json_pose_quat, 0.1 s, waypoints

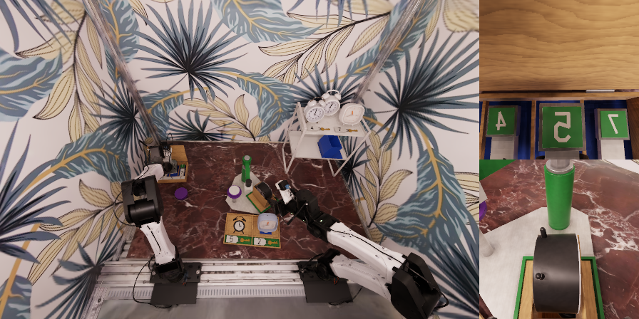R 278 -120 148, 71 51 -49, 58 -81 0, 76. L 498 417 70, 62 2 -78, 5 -100 1, 20. Camera -94 68 887, 62 -3 -79, -1 -100 3
{"right": {"position": [0.278, -0.120, 0.148], "rotation": [0.153, -0.822, -0.264, -0.481], "gripper": 0.076}, "left": {"position": [0.498, 0.417, 0.070], "rotation": [0.004, -0.944, -0.024, -0.330], "gripper": 0.020}}

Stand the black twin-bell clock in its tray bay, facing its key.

{"right": {"rotation": [0.153, -0.824, -0.267, -0.476]}, "left": {"position": [0.496, 0.417, 0.062], "rotation": [0.010, -0.947, -0.027, -0.321], "gripper": 0.005}}
